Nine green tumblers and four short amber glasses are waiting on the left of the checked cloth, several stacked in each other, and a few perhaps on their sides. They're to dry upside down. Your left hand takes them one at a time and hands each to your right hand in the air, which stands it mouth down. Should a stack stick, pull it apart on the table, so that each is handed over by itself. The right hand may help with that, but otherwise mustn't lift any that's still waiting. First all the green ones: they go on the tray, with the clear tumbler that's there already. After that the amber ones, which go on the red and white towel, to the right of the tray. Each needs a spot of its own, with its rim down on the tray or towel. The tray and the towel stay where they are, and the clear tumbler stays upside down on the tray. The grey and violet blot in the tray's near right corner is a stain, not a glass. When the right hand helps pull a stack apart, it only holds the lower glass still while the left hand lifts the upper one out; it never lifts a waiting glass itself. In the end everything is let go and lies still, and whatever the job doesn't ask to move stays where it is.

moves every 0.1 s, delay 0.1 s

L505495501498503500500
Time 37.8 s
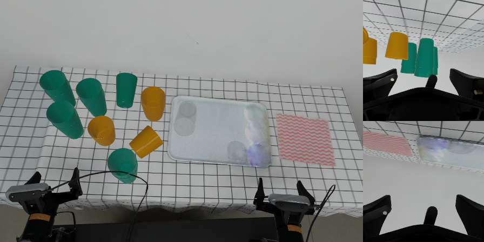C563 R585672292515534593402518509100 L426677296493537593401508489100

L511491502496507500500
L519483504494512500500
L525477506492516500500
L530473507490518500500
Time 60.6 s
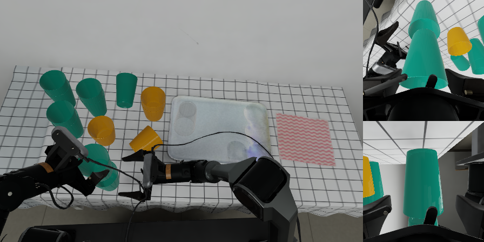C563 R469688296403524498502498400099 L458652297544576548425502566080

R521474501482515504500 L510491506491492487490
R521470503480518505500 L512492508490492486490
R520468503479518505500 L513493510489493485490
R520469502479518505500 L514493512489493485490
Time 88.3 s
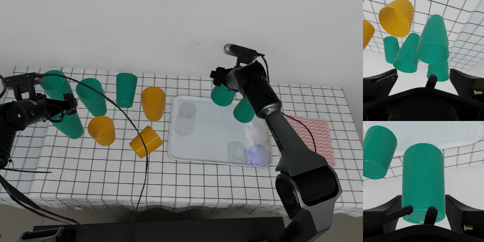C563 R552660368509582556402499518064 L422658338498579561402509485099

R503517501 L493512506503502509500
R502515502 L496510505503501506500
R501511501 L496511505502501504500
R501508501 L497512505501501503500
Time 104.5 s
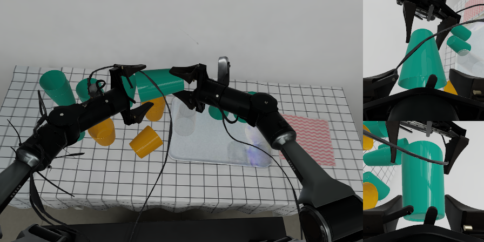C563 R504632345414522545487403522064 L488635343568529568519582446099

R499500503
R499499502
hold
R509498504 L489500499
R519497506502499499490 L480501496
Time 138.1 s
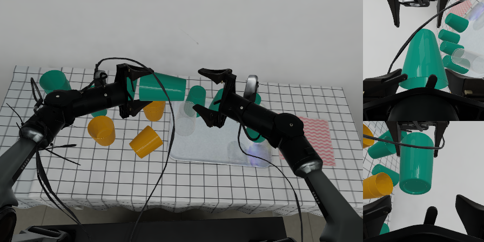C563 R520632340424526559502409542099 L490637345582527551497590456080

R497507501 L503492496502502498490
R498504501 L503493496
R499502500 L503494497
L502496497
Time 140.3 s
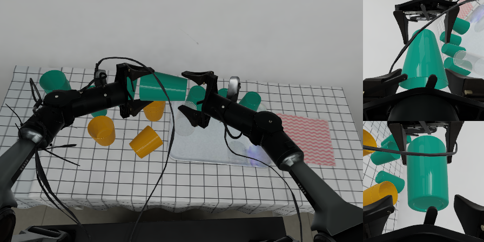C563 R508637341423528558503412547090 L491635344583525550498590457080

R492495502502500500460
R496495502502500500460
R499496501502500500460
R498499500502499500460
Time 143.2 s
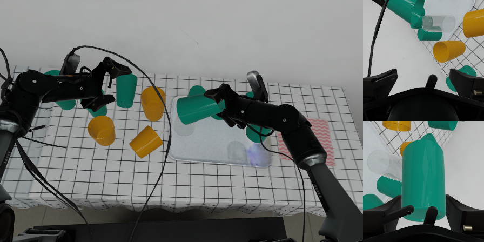C563 R535648339448566554440426532063 L467643348561561550446579471099

R533503503505498477490 L467528512501501525500
R533503504505498477490 L466526514502500525500
R532503506505498477490 L466525515503500525500
R531504507505498477490 L467525516503500525500
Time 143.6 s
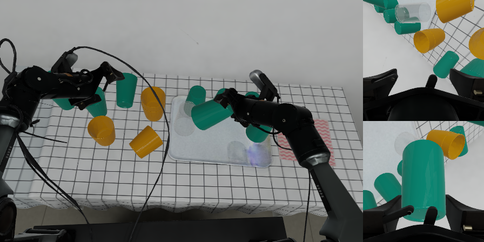C563 R543651340462575555424441527063 L460649350548572550429566473099

R529505508504498477490 L468524516503501525500
R528507509503498477490 L468523516503501525500
R526508510503497476490 L469523516504501525500
R524508510503497476490 L469522516504502525500
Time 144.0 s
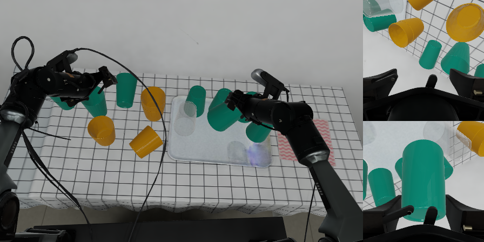C563 R554654342483581556409466523063 L450656353528581552413544478099

R521508510502497476490 L471522516504502525500
R520508510502497477490 L471524515503502525500
R515512508502496479490 L474525514503503524500
R512515507502496482490 L476527512502504524500
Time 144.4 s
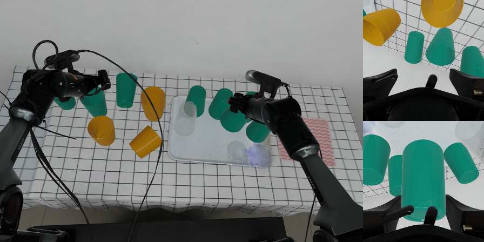C563 R561658345503583556402491518063 L443661357509583555404522482099

R507520505501497489490 L483527510502504520500
R505521504501499495490 L488524509501504516500
R502519504 L492521507501504512500
R501513504 L494517506501503509500
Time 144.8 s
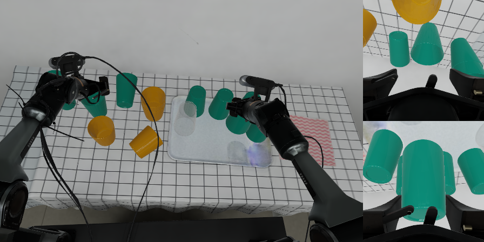C563 R563663345509583556401500516063 L439666359497583556401507485099

R501509503 L495516505501502506500
R501506503 L496516505501502504500
R501506502 L497517505500502503500
R501506502 L498517505
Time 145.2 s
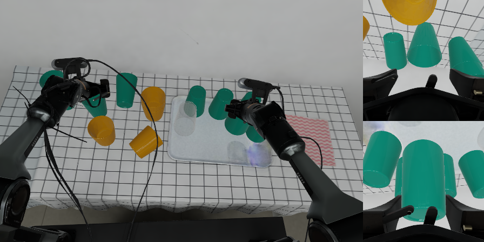C563 R563666346509582556401500516063 L439669360494582556401503486099

R501507502 L497517505
R501507502 L497517504
R501505502 L497514503
R501503501 L497511503
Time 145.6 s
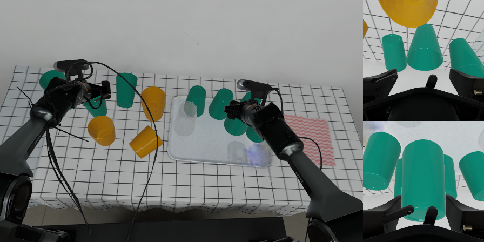C563 R563668346509582556401500516063 L439672360494583556401503486099

R502501501 L497509503
R502501501 L497508503
R502501501 L497508503
R502501501 L497508503
R502501501 L497507502
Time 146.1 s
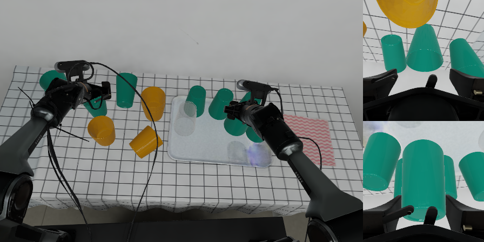C563 R563668346509582556401500516063 L438673361494582556401502487099

R502501501 L498505501
R502500501 L498502500
hold
hold
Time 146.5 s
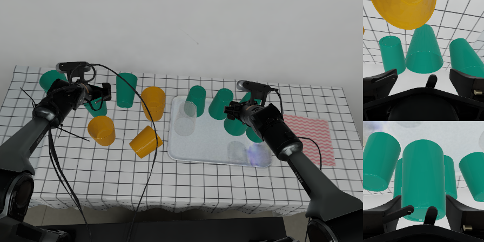C563 R563669346509582557401500515063 L438674361494582556401501488099

R503512502 L498511502
R504524504 L498521504500499500500
R504534506501500499490 L498528505
R504538506 L498530505
R503531506 L498525505
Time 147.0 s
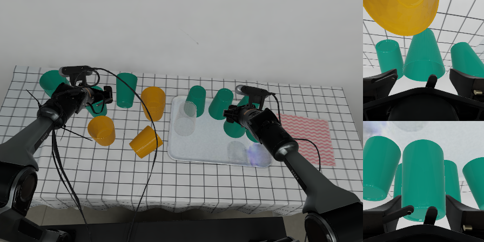C563 R564678347510582557401501515063 L438682362493583556401500487099

R502525505 L498520504
R502516504 L498513503
R502512502 L498509502
R501507501500500501521 L498505501501499499460
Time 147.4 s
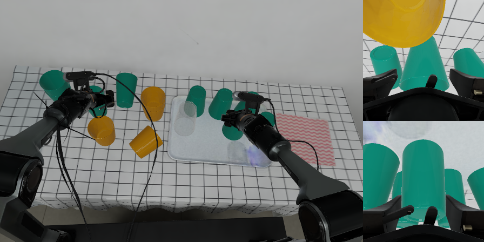C563 R565685348510581558401501515063 L438688363493582556401500488099

R501503500500500501521 L498503501501499499460
R501501500500500500517 L498501500500500500460
R501502499 L498501500500500500460
R501502498 L498501500500500500460
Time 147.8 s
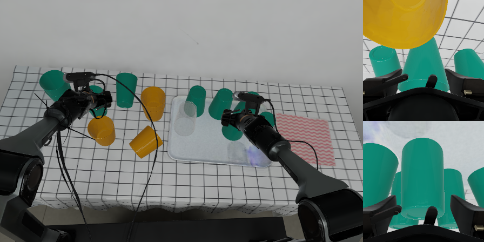C563 R565685349509581559401500514083 L438688363494582557401501487078

R501503498 L498501500500500500460
R501502498 L498501500
R501490497 L499489499
R500478496 L500477499
R500463495498502503500 L502466499500497495490
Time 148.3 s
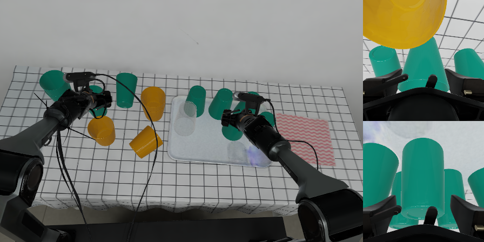C563 R565684348509581558401501514083 L438688363494583556401501488078

R499453494499503507500 L505455499502494489490
R494457493498504514500 L511452499504492483490
R490465492497505519500 L517454497504492479490
R484470492496505522516 L523458494503493478490
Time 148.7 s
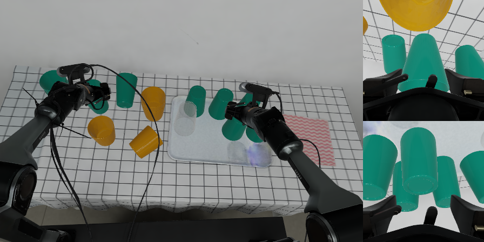C563 R563671348502582557402489519083 L441675362502582557403516480078

R480472492495504524516 L526460493503494477490
R478472492496502524508 L529463491503495476490
R476472492496502525500 L530464491503496476490
R474472492496501525500 L531466490502497476490
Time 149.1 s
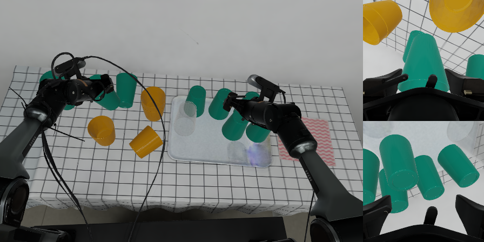C563 R557664346483582554410465525099 L450666360518579558413540473078

R473471493497501525500 L532467489501498476490
R473470493497500525500 L532469488501498476490
R473470493497500525500 L532470487501498476490
R472469493497500526500 L532472486500499475490
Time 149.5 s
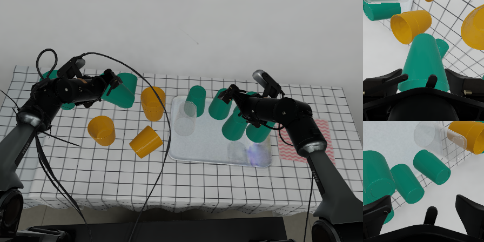C563 R549657345463577552423443530099 L459658356535573559427561468078

R472469493497500526500 L533475485499499475490
R471468493498499526500 L534475484498500475490
R472467493498499526500 L534475484498500475490
R472467493498499526500 L536473484499501475490
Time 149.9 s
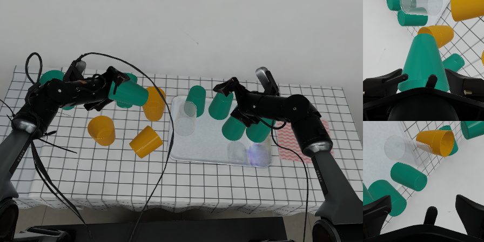C563 R541650344444566551443425534099 L468652353551563558447577463078

R472468492497498526500 L536472484499502475490
R471469492497498526500 L536471484498502475490
R471472491497498526500 L535470484498502475490
R471475491496498526500 L534470484498503475490
